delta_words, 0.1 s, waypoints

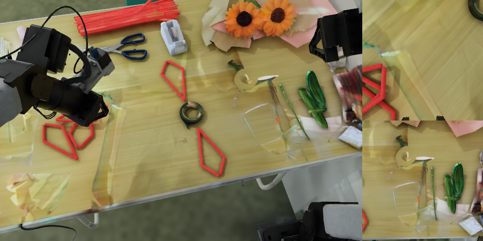R 286 394 358, -9 88 46, 98 -1 22, 92. L -160 582 323, 38 88 28, 81 -18 -55, 23. Camera 703, 3 89 46, 100 -3 0

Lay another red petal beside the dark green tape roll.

R right 0 tipaway 0 L left 58 up 1 away 14 tipaway 11 cw 17 tipright 2 close 1
